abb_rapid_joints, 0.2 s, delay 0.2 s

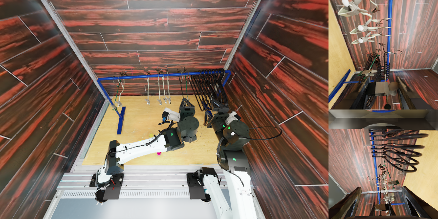R joints -5 38 52 -15 -9 91, 278 -299 396, 100 8 -2, -2 2 -100, 90. L joints -74 124 122 10 -75 -82, 303 -165 400, 100 1 3, -3 -2 100, 53. Camera -47 -63 796, 62 0 -79, -1 -100 0
T_ROB_R: MoveAbsJ [-4.8,37.6,52.2,-15.4,-9.0,91.4], vmax, fine, tool0;
T_ROB_R: g_MoveTo 89.6;
T_ROB_L: MoveAbsJ [-74.3,124.1,122.2,9.9,-74.8,-81.8], vmax, fine, tool0;
T_ROB_L: g_MoveTo 52.8;

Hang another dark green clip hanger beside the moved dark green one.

T_ROB_R: g_MoveTo 90.5;
T_ROB_L: MoveAbsJ [-69.6,128.9,130.7,2.3,-68.9,-85.3], vmax, fine, tool0;
T_ROB_L: g_MoveTo 42.1;
